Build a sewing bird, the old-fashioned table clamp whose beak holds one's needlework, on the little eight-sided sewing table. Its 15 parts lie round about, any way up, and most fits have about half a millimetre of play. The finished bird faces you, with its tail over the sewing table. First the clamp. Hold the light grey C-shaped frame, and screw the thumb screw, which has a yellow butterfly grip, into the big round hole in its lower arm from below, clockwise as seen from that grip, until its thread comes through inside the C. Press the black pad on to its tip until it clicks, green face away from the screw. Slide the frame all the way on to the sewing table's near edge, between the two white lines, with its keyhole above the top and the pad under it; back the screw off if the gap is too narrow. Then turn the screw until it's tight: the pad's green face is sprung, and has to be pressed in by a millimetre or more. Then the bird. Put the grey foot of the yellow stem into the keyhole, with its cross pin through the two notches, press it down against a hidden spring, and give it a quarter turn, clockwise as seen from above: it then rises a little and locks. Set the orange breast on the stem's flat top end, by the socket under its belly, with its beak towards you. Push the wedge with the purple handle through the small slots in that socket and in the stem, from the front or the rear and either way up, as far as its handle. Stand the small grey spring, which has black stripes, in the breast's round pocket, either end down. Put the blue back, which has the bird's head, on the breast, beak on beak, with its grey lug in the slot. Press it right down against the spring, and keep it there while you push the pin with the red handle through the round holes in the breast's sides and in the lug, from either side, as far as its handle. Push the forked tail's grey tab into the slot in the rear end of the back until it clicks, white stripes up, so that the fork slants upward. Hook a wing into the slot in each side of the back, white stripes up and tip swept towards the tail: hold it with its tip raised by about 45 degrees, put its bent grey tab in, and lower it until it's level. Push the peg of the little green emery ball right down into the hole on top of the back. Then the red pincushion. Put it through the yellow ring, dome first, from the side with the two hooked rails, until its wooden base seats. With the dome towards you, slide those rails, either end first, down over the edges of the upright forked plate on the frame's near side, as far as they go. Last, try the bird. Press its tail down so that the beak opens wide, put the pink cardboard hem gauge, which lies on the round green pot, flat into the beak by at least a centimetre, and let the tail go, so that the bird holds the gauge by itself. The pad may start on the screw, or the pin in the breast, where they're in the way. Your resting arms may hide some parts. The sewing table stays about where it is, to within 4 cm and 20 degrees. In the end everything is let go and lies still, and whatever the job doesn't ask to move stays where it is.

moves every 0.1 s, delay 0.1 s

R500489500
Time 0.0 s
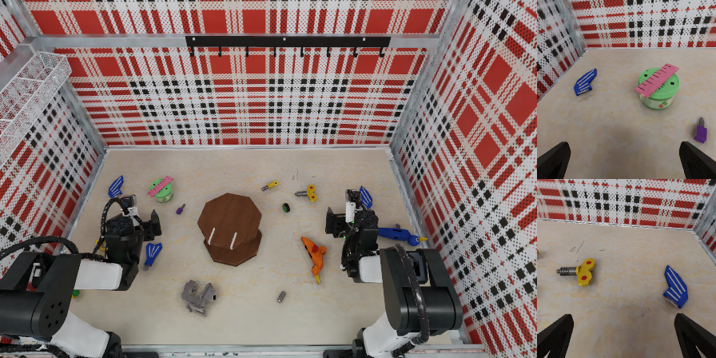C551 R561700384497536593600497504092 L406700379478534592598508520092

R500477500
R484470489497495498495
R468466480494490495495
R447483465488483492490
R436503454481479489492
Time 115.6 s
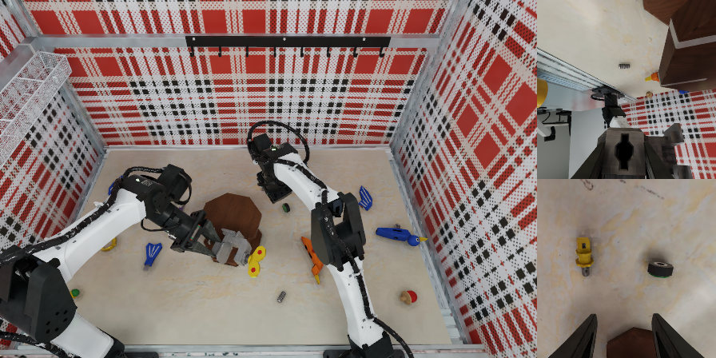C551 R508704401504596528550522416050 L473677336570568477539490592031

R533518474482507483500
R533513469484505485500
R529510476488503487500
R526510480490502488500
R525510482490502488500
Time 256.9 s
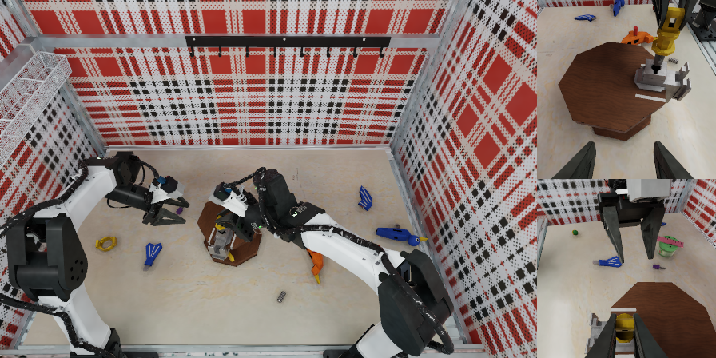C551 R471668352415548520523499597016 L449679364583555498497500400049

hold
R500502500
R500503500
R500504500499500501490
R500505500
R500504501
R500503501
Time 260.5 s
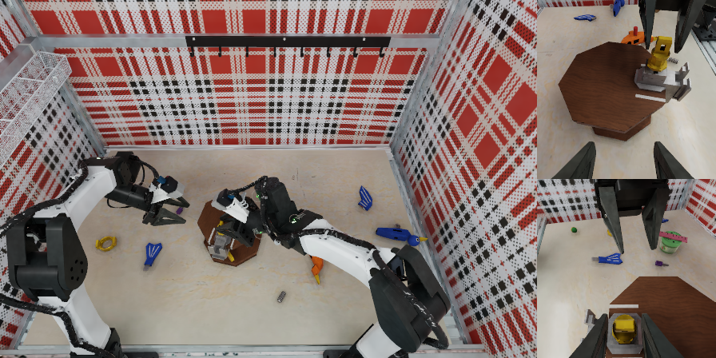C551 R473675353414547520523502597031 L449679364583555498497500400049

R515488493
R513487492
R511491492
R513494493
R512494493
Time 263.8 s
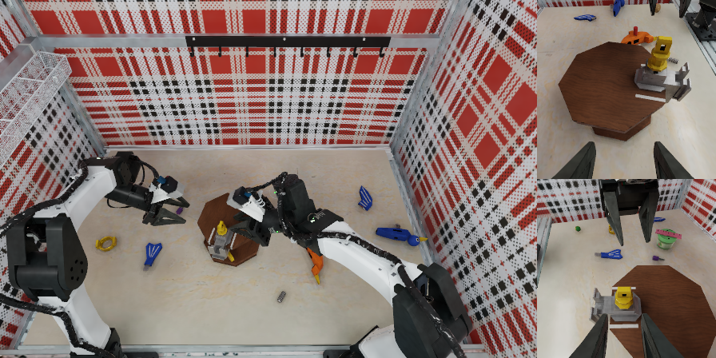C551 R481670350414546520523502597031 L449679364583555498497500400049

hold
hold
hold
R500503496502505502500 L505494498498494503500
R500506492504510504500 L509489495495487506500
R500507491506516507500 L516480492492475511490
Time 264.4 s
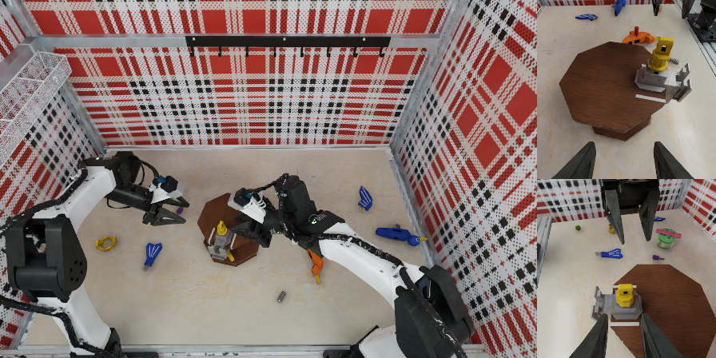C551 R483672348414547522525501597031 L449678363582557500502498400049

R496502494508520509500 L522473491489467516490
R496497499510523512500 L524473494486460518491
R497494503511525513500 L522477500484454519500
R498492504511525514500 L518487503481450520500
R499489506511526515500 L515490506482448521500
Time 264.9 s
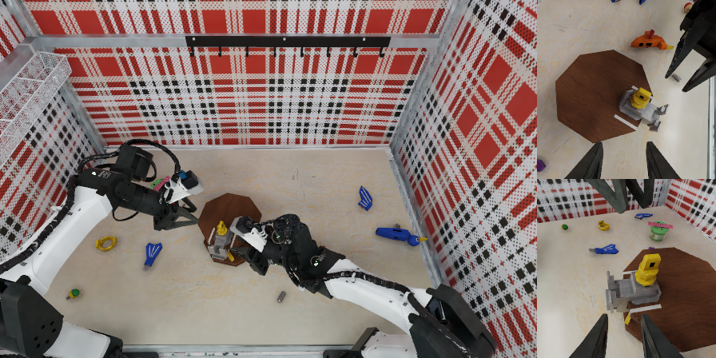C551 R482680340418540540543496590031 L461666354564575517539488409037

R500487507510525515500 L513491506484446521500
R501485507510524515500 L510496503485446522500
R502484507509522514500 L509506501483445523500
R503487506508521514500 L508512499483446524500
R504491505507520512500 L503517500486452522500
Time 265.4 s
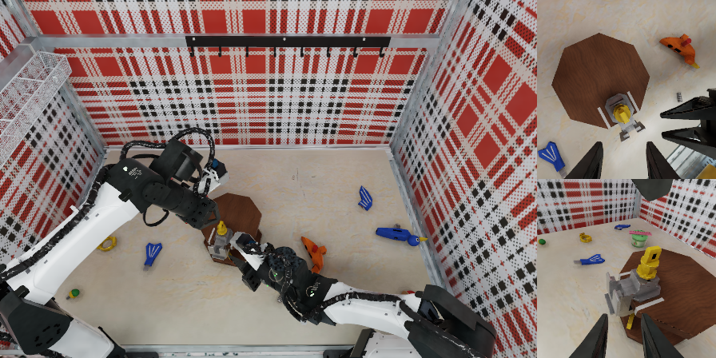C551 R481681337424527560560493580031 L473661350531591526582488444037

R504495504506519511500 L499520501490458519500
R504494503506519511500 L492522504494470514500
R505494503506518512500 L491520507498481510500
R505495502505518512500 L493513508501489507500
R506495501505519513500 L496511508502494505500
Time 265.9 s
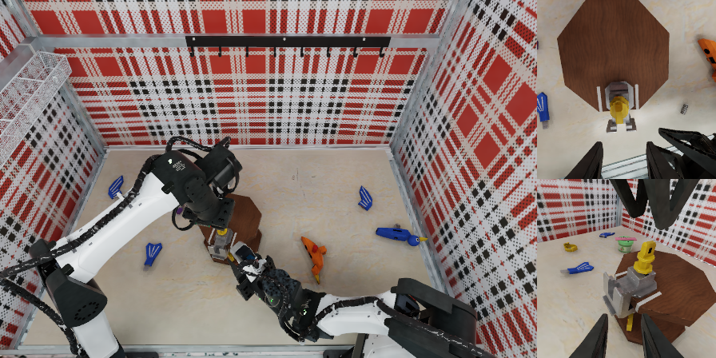C551 R481683335433519572572492569031 L473665349510597522597496474037

R506495499506519513500 L498509508502496505500
R507495498506520514500 L499509508502497505500
R509496497506521514500 L499508508502498504500
R510495497506521515500 L499508508502498504500
R510492499505517513500 L500508508502498504500
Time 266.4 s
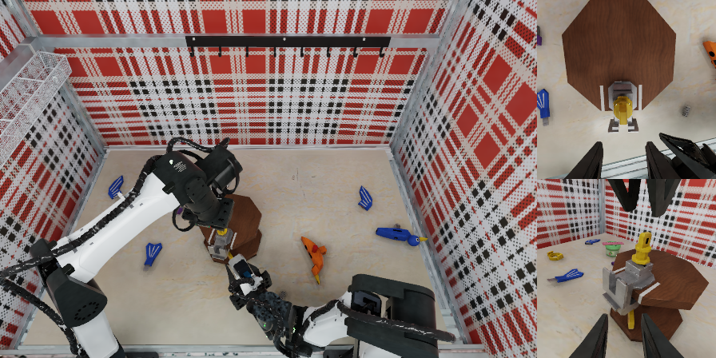C551 R480687332445509583583493556031 L473666349509597523597497476037

R510489503503513511500 L500508507502498504500
R509487504502509509500 L500508507502498504500
R506491503501506507500 L500508508502498504500
R503494501501505505500 L500508508502499504500
R502496501501504504500 L499508508502499504500
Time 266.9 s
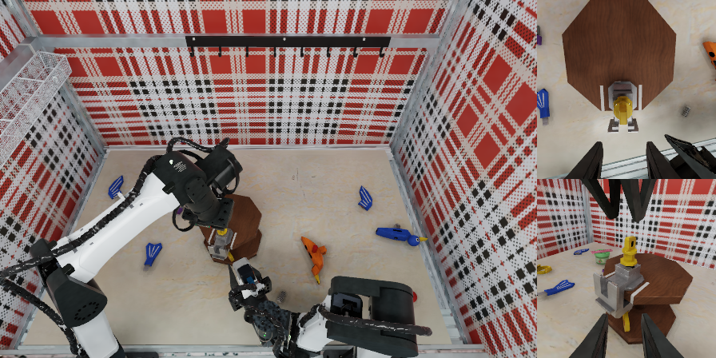C551 R482685332452503587587498548031 L473666349509597523597497476037

R502497500501503503500 L500508507502499504500
R501498500500503503500 L500508507502499504500
R501499500500503502500 L500508507502499504500
R501500500500503502500 L500508508502499504500
R501500500500503502500 L500508508502499504500
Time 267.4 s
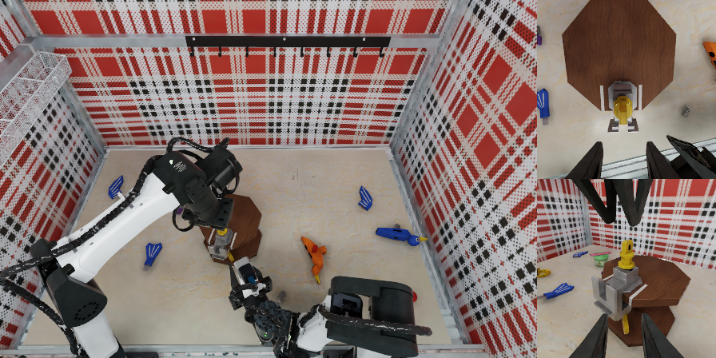C551 R483684333452502588588498548031 L473666349509597523597497477037

R500500500500502502500 L500507507502499504500
R500500500500502502500 L501507507502499503500
R500500499 L501508506501499503500
R500500499500502502500 L501508506501499503500
R500500499500502502500 L501507506501499503500
R500500499500502502500 L501507506501499503500
R500500500500502502500 L501507506501499503500
R500500500500502502500 L501507506501499503500
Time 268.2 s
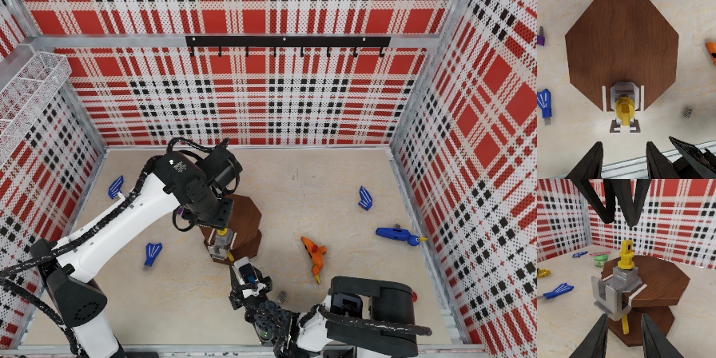C551 R483684333453502588588499548031 L472666350508597523597498477037

L501507506501499503500
L502506505
L502503504
L502500503
R500498499 L502499502
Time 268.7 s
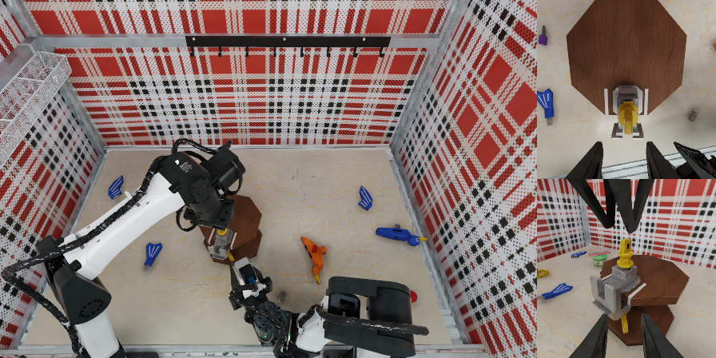C551 R483684333453502588588499547031 L472668351504597523597501478037

R499497500 L502499501
R499498500 L502499501
R499498500 L502499501
L502499501
L503499501
L502499501
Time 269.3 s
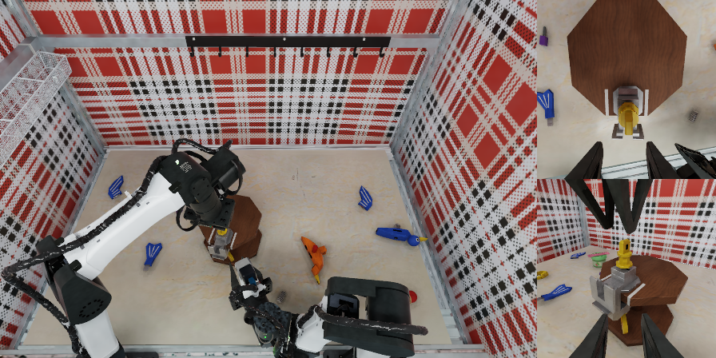C551 R483684333454502589589499546031 L472668351505597524597501478037

hold
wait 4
L502505501
L502510503501501500500
L502512503
L502509503
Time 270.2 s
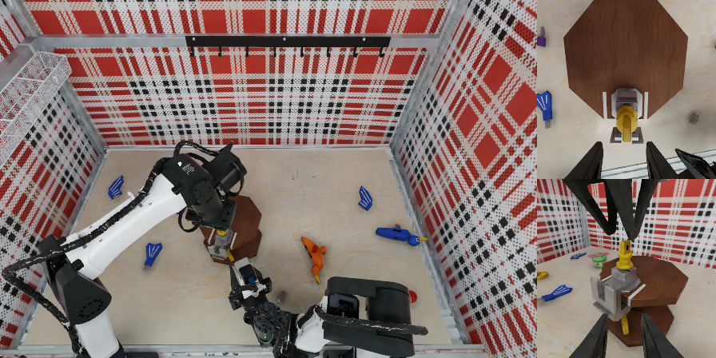C551 R483684333454501589589499546031 L473671351504597523597502478037

L503505504
L502504504
L501503503
L501503503
L500503503
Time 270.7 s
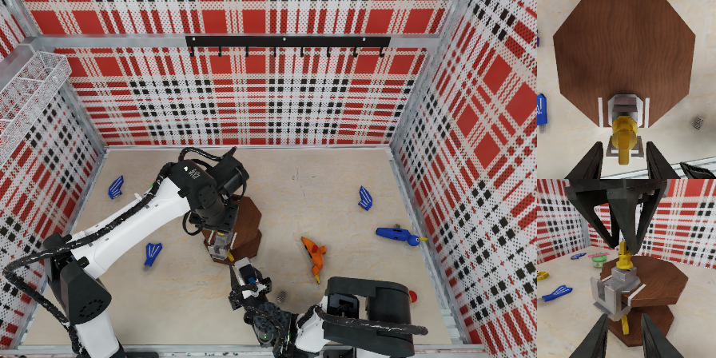C551 R483684333454501589589500546031 L474675352504597523597501478037

L500500503
L499498502
L499495502
L498495501
L498496501
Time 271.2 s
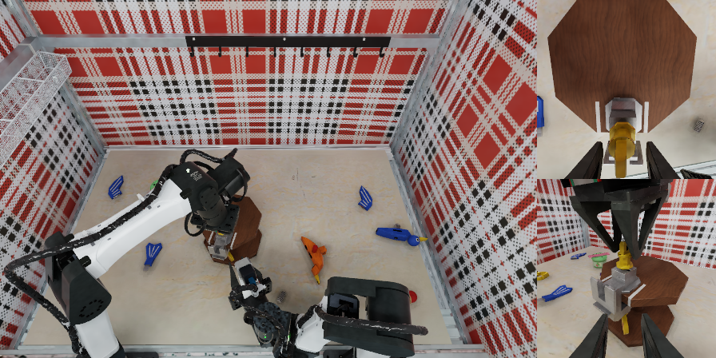C551 R483684333454502589589500546031 L474676353504597524597501477037

L498496501
L498496500
L498496500
L497496500
L497496500
L497496500
L498496500
L498495500
L498495500
L498495500
L498495500
L498495500
L498495500
L499495500
L499496499
L499496499
L499496500
L498496500
L498496500
L499495499
L499496499
L499496499
L498496500
L499496500
L499496499
L499496499
L498495500
L498496500
L499496500
L499496499
L499496499
L499496499
L498496500
L498496500
L499496499
L499496499
L499496499
L499496500
L499496499
L499496499
L499496499
L498496500
L498496500
L499496499
L499496499
L499496499
L499496499
L499496499
L499496499
L499497500
L499498500
L500500500501500501464
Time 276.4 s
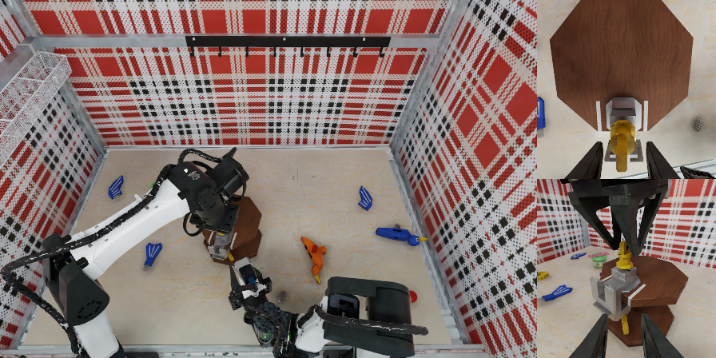C551 R483684333454501589589500546031 L474675353505597525597501476037

L500500500500500501464
L500500500500500501487
L500501501500500500494
L500501500500500500494
L500501500500500500494
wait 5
L500502500
L500503500
L500505500
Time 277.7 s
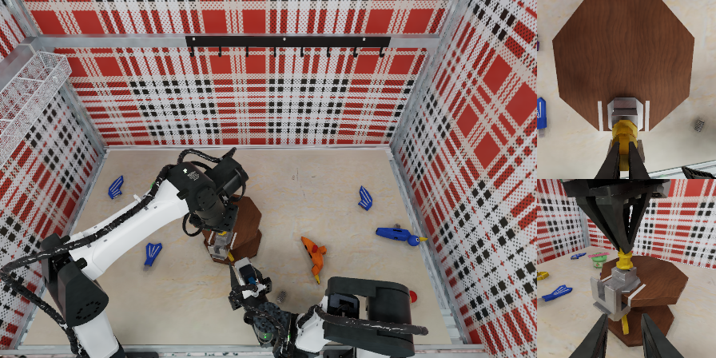C551 R483684333454501589589500546031 L474675353505597525597501477008

L500507501
L500509501
L501510501
L501511500
L501513500
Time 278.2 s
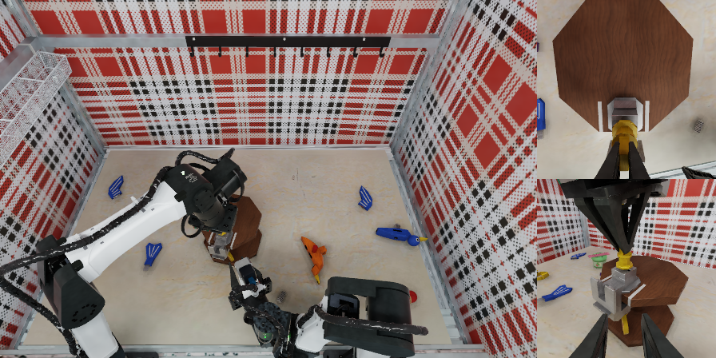C551 R483684333454501589589500546031 L473675353506596527597500477008

L501514501
L501515501498500502494
L501516501497500502494
L501516501497500503494
L502516501497500503494
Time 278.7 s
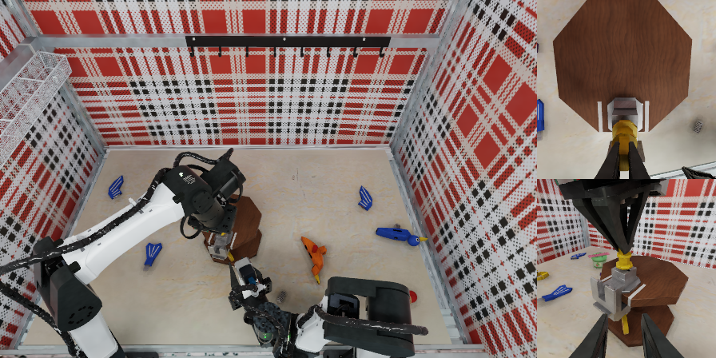C551 R483684333454501589589500546031 L473675352507596528597500477008

L502517500497500503494
L502518501497500503494
L501518501497500503494
L501519501497500503494
L501519501497500503494
L501520501497500503494
L501520501496500503494
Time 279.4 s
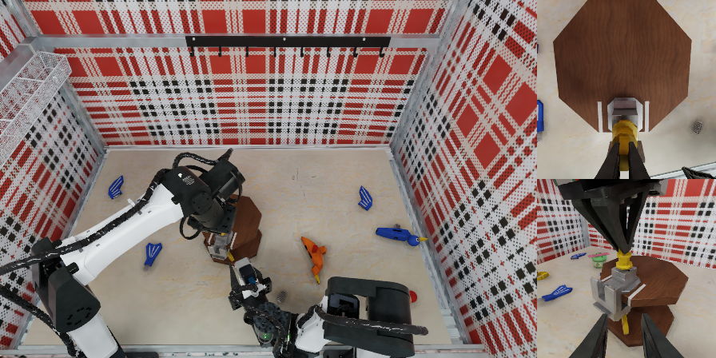C551 R483684333454501589589500546031 L473675352508596528597499477008

L501520501496500504494
L502520501496500504494
L502521501496500504494
L501522499494500505494
L500524498493500506494
L499526496492500507494
L498527495490500508494
L497529494489500509494
L496530492487500510494
L495532490486500511494
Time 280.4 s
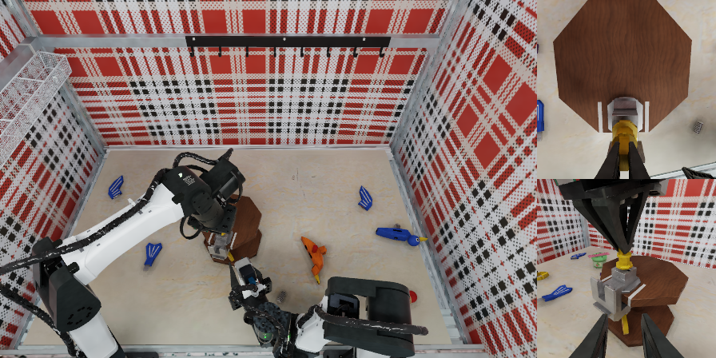C551 R483684333454501589589500546031 L473675353507596528597500477008

L494533488485500512494
L494532489486500510494
L494529489488500509494
L494529489488500509494
L495529489488500509494
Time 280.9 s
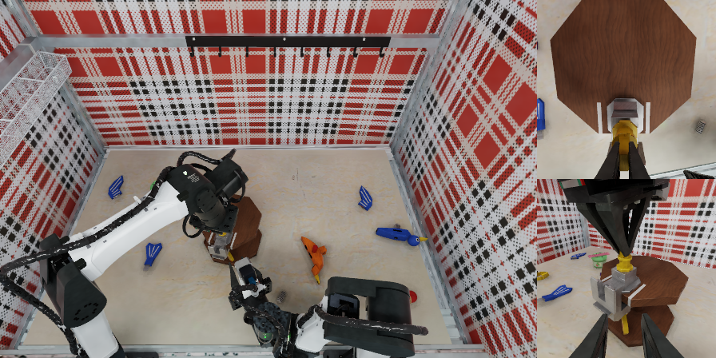C551 R483684333454501589589500546031 L474676353505596526597501476008

L494529489488500509494
L494529489488500509494
L494529489488500509494
L494529489488500509494
L494529489488503509494
L494529489488506509494
L493529489488510509494
L494529488488513509494
L494529488488518508494
L493530488488521508494
L493530488488524508494
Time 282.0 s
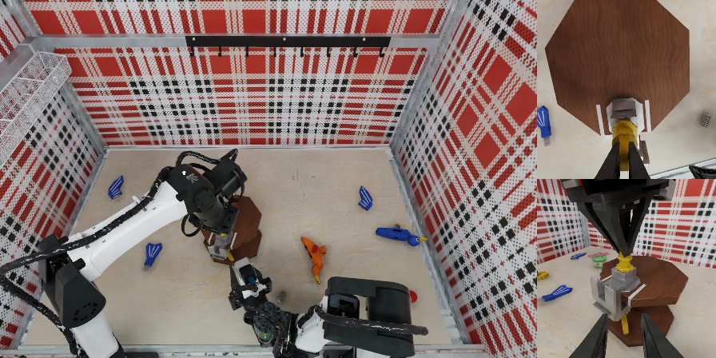C551 R483684333454501589589500546031 L474676353508596525593502462008

L493530488488526509494
L493530488488527509494
L493530488488527509493
L493530488488528509493
L493530488489528509493
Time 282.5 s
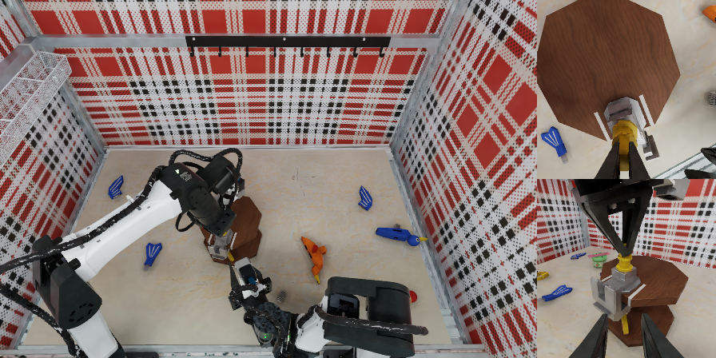C551 R483684333454501589589500546031 L474676353514597522578502438008

L492530489489528509493
L492529489489528509493
L492529489489529509493
L493529490490529509493
L493529491490528510493
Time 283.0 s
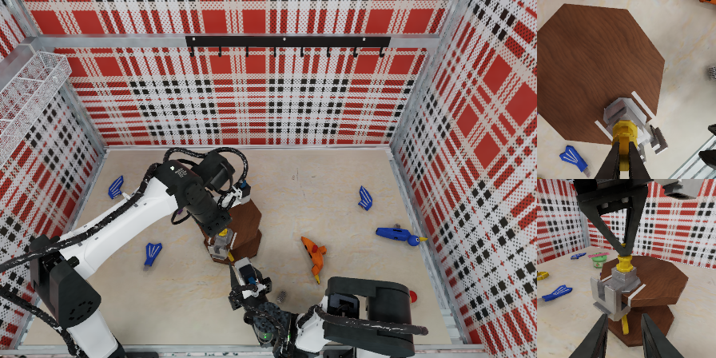C551 R483684333454501589589500546031 L474676353520597517556503417008

L493529491490528510493
L493528492490528510493
L493528492491529510493
L493528493491529509493
L493528493491530509493
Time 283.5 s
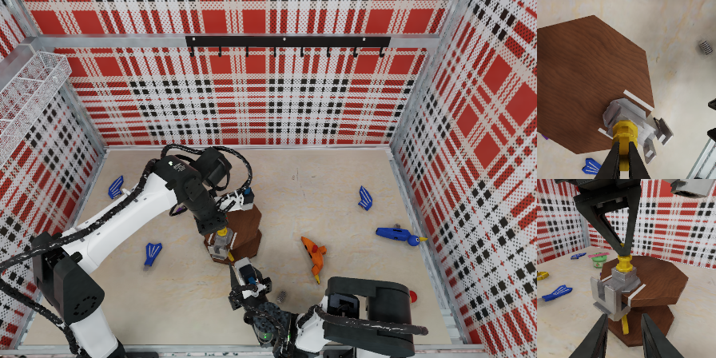C551 R483684333454501589589500546031 L474676353523597511530503405008

L493527494492530509493
L494527495492530509494
L494527495493530509494
L494527496493530509494
L494527496493530509494
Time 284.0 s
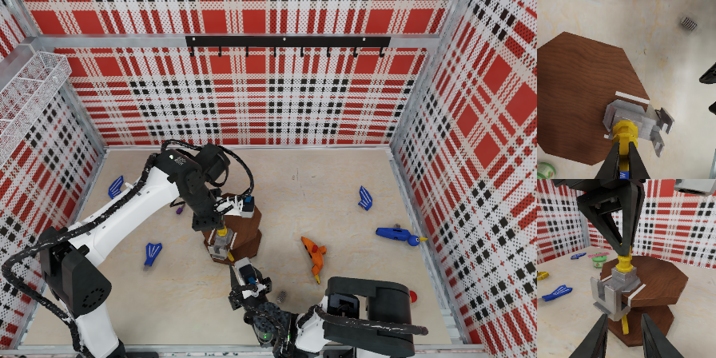C551 R483684333454501589589500546031 L474676352525597503499503400008

L494526497494530509494
L494527497494523509494
L493527497494515509494
L493527498494510509494
L493527499494507509494
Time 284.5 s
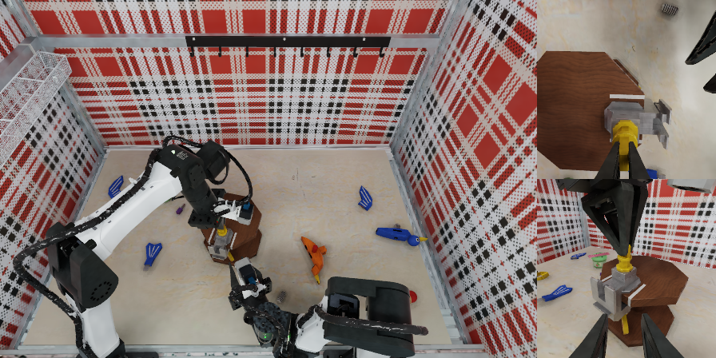C551 R483684333454501589589500546031 L474676352525597499479504402008

L494526499494506509494
L494526499494505509494
L494526499494504509494
L493526500494504509494
L495524500494503508494
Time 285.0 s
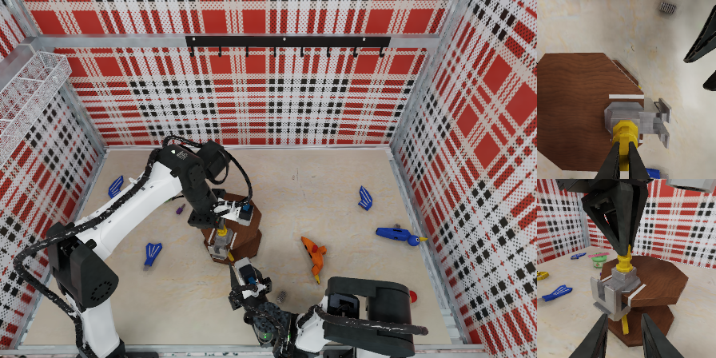C551 R483684333454501589589500546031 L474676352525597498477504403008

L496521499494503506494
L498518499494502505494
L499515499494501504494
L501512499494501503494
L503510499494501501494
L502510499495501501494
L502510498495500502494
L502510498495501502494
L502510498494501502494
L501510498495500502494
L502510498495500502494
L502510498495500502494
L501510498495500502494
L501510498495500502494
L501510498495500502494
L501510498495500502494
L501510498495500502494
L501510499495500502494
L501510499495500501494
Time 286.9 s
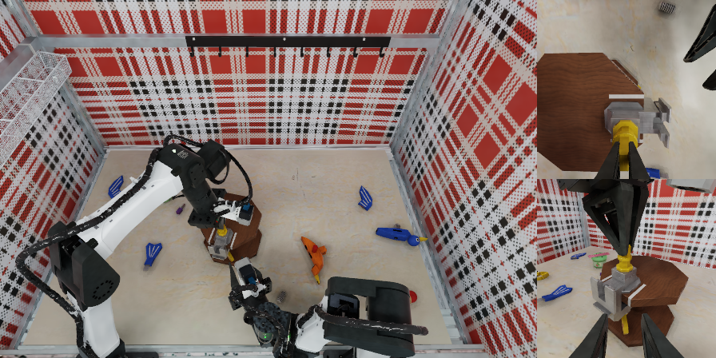C551 R483684333454501589589500546031 L474676352524597497477503403008

L501510498496500501494
L501510498496500501494
L502510498496501501494
L501510498496500501522
L502510498496501501522
L502510498496501501517
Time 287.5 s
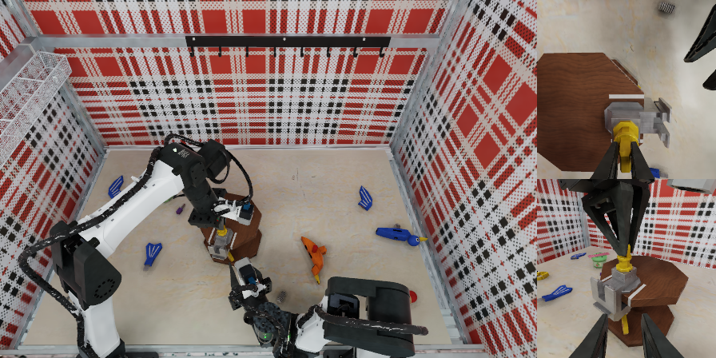C551 R483684333454501589589500546031 L474676353525597498477504403028

L500510495495501502500
L499510495495500502500
L499510495495500502500
L491503497495500502500
L482496499495500502500
L476489499495501502500
L471483501496500502500
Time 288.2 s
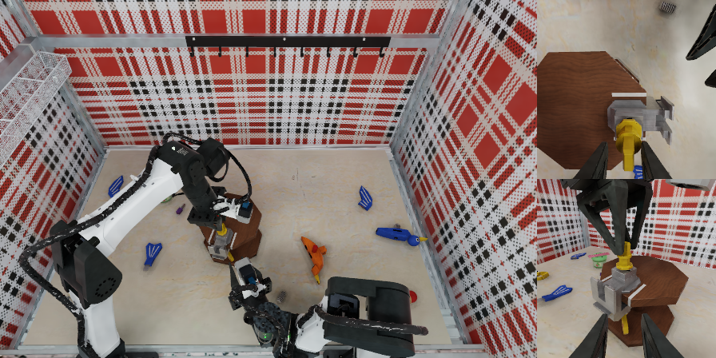C551 R483684333454501589589500546031 L471675354523597496477501403029

L481484500
L491488497
L497494494
L500495495
L500495497
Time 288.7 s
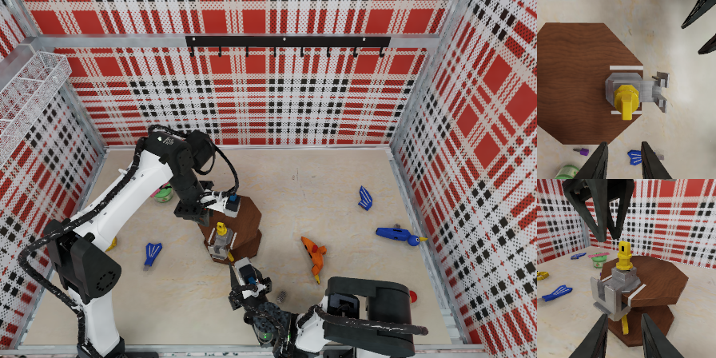C551 R483684333454501589589500546031 L466673355522597494478499403029

L501495498
L501495498
L501495498
L501495498
L501495498
L501495498
L501495498
L501495498
L501495498
L502495499
L502495499
L502496499
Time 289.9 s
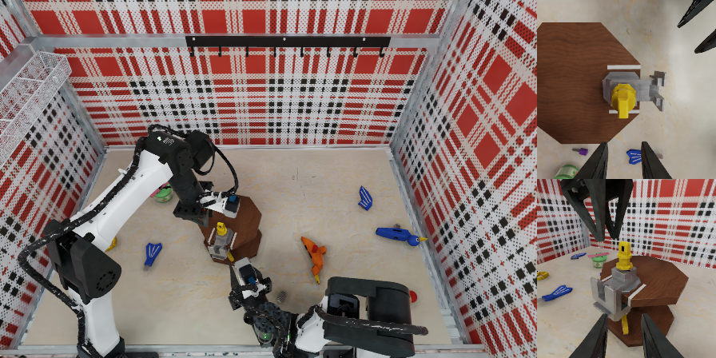C551 R483684333454501589589500546031 L465672355522597494477499403029

L501497499
L501498499
L502498499
L502498499
L502498499
L502498499
L502498499
L501498499
R505502503496500498500 L501498500
R510504506492501496500 L501498500
R514505508489501494500
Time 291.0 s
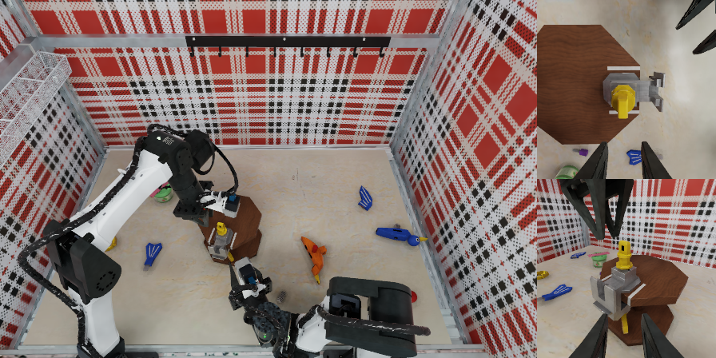C551 R483683333454503589589501546031 L466672354522597493477499403029

R517512510487500492500
R516520510485500489506
R516524509484499488506
R516524509482499487506
R518522510481499487500
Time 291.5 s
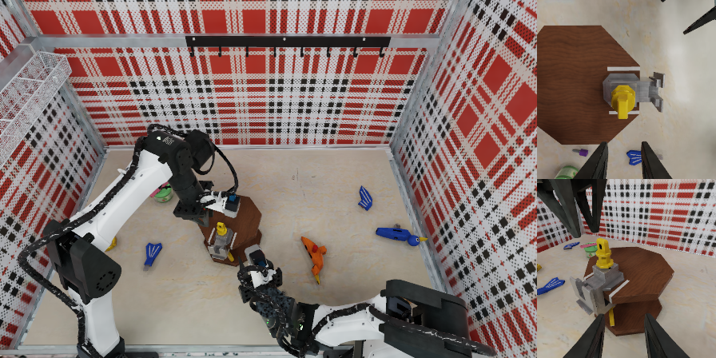C551 R490683337456519588589502545038 L466672354523597493477499403029

R522522511477499486505
R526524511474498485500
R531527511470498483507
R535530510467497482505
R539532509463496480508
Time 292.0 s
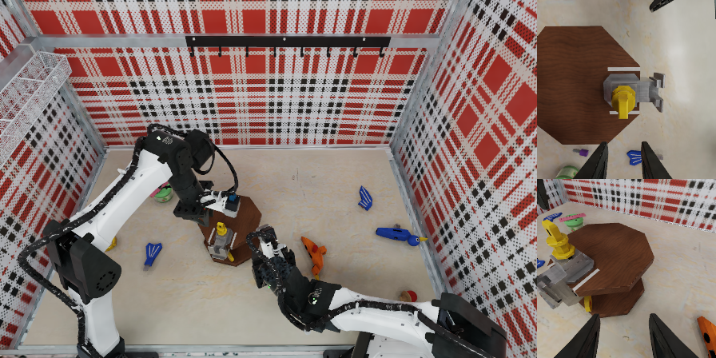C551 R501685345462547580591502542047 L466672354523597494477499403029

R542533508460496479506
R546533507456495478508
R548537505452493476505
R551537502450492476500
R551534498449492478500
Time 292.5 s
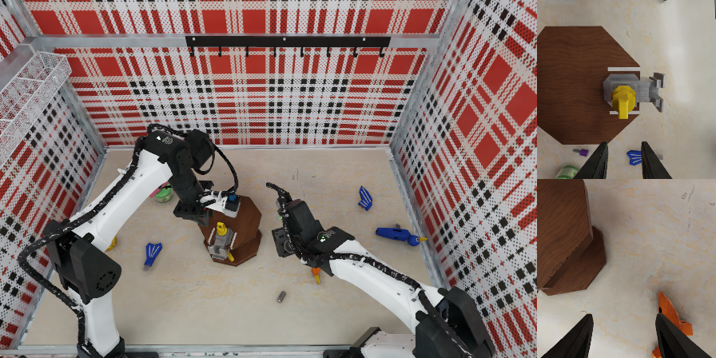C551 R519692358481585549593499537057 L466672354523597494477499403029

R549532494451492480500
R548530492452493481500
R535532484464493486500
R523532478474494491500
R513527473483495496500
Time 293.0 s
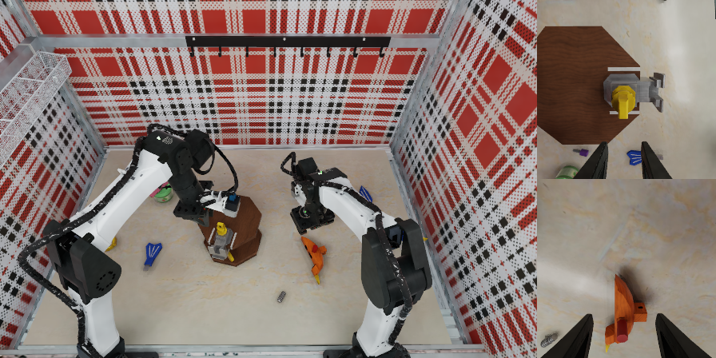C551 R534702364499600508592498539057 L466672354523597494477499403029

R507523479488496498500
R504520483491497499500
R503515487492498499500
R503512490493499499500
R502510491494499499500
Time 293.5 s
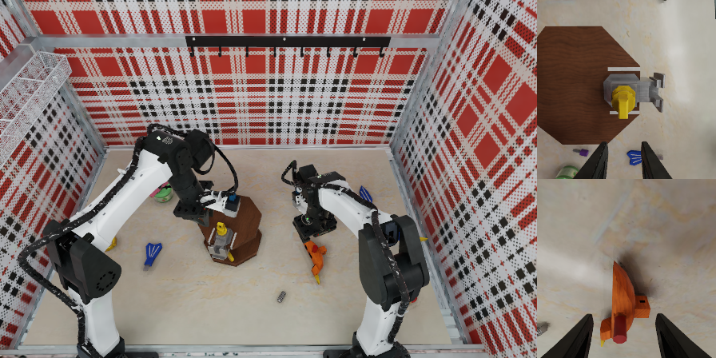C551 R535705361500600503591499542057 L466672354523597494477499403029

R502510491494499499500
R502510491494499499500
R503510491494499499500
R503510491494499499500
R503509491494499499500
R502507492495499500500
R502507492495499500500
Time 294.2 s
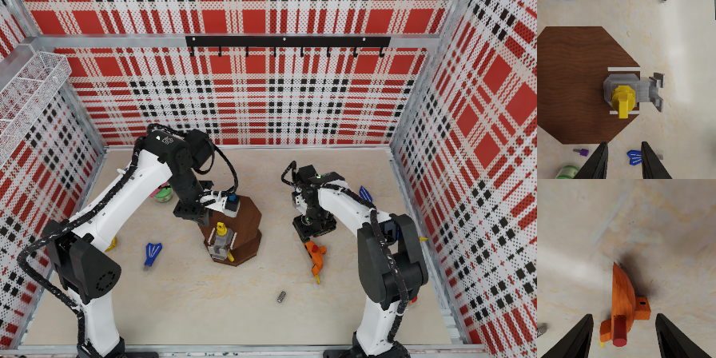C551 R535706361500600502591499542057 L466672354523597494477499403029

R502507492495499500500
R502507492495499499500
R502507492495499499500
R502506492495500499500
R502505493496500499500
R502504493496500499500
R503504493496500499500
R503504493496500499500
R502504493496500499500
R502504493496500499500
R502504493496500499500
R503504493496500499500
R503504493496500499500
R502504493496500500500
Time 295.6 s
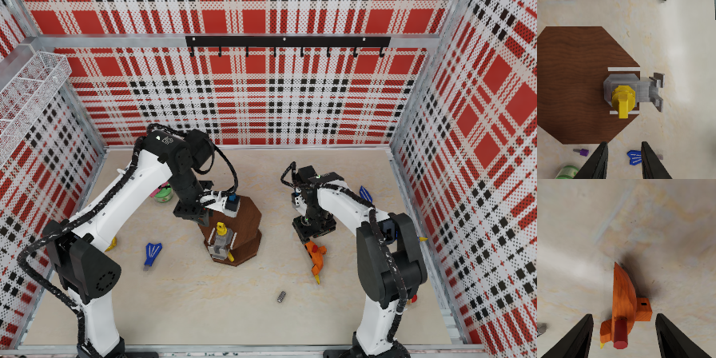C551 R535707361500600501590499543057 L466672354523597494477499403029

R502503493497500500500
R502503494497500500500
R502503494497500499500
R502502495
R502502496
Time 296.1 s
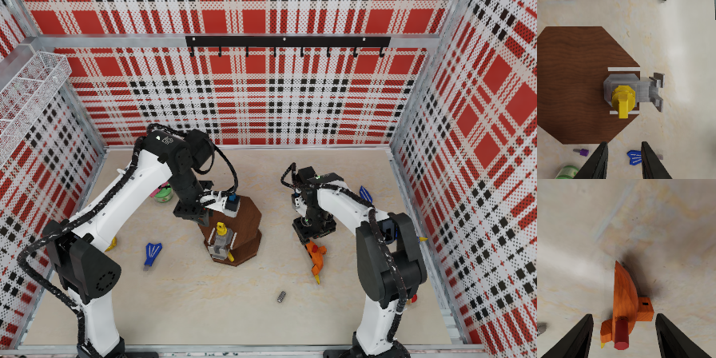C551 R535708360500600500590500543057 L466672354523597494477499403029

R502510496499499500500
R502517497
R502522497500499501500
R501516501
R500513504
R500511505
